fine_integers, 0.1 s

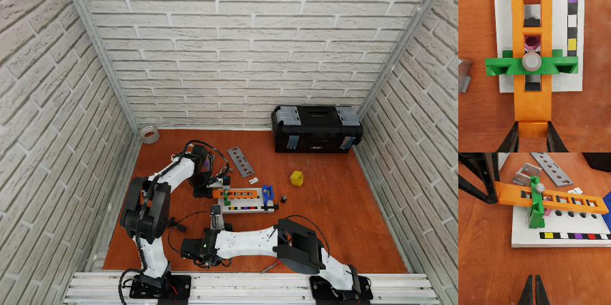R 208 97 59, 81 -15 -56, -3 -98 22, 3. L 328 153 64, 1 -34 -94, -100 -1 0, 26. Camera -118 80 895, 62 0 -78, 0 -100 1
20815,9671,5936,26031,1046,13399,293,32823,15283,6360,20498,-20244,3610,2590

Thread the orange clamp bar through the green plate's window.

20813,9654,5955,26028,1065,13401,240,32827,14444,6360,20626,-20113,3598,2428
